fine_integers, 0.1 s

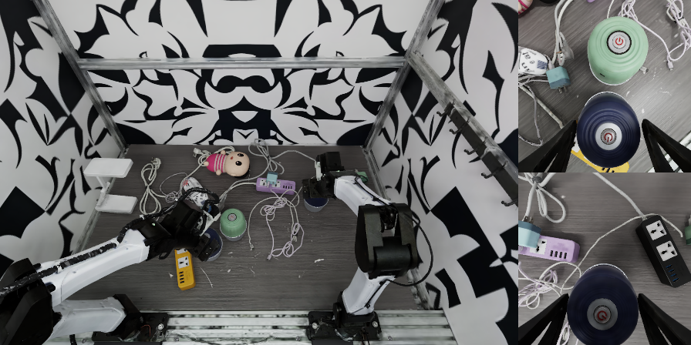R 421 -280 100, 48 3 -88, 5 -100 0, 90. L 231 108 106, 37 -31 -87, -65 -76 0, 90. Camera -124 -55 883, 63 -1 -78, -1 -100 1
42083,-28026,9981,-30282,-745,-7742,8960,23064,10843,10598,27083,-9898,6989,8960

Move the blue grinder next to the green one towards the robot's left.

42119,-28013,9986,-30271,-748,-7772,8960,23072,10836,10566,27078,-9896,7000,8960
